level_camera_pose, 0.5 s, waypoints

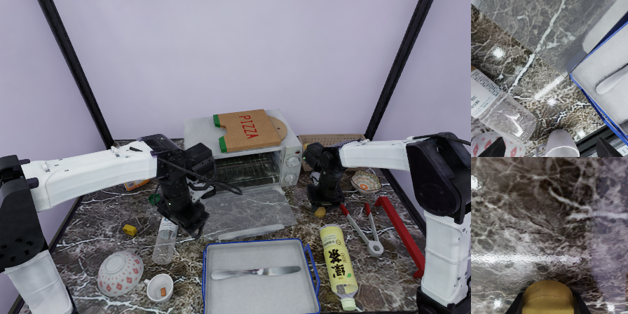R 265 670 501, 2 100 3, 100 -2 1, 38. L -133 562 366, 5 100 -5, 79 -7 -61, 75. Camera 684, -1 66 75, 100 2 0
R566668375502600503600498501038 L467640341505600495579493439075

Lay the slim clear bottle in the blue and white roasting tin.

R566668375501600502600499501000 L449649351502600499600498496076
